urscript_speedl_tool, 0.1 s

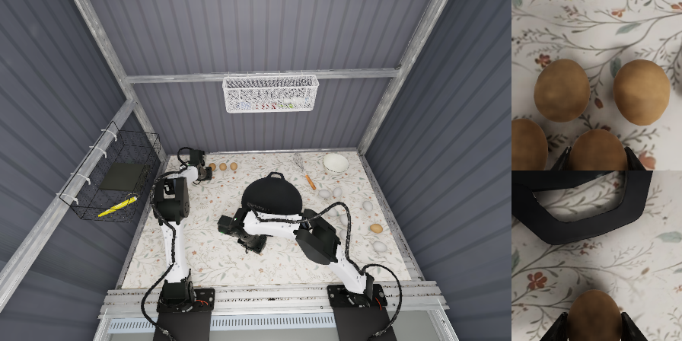R -9 860 315, 22 97 6, 86 -17 -48, 41. L -286 868 703, -3 82 58, 100 1 3, 41. Camera 890, -1 77 64, 100 2 0

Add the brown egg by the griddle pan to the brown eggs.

speedl(in_tool([-0.005, 0.000, -0.003, 0.00, 0.00, 0.00]), a=5) # right
rq_move(153) # right
speedl(in_tool([0.005, -0.001, 0.003, 0.00, 0.00, 0.00]), a=5) # left
rq_move(155) # left
